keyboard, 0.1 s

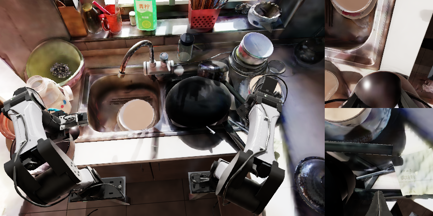R 344 736 336, 31 93 22, 59 -1 -81, 0. L -354 740 281, 17 98 8, 28 3 -96, 51. Camera 859, 0 89 46, 100 0 0

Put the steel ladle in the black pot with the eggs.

L> x41
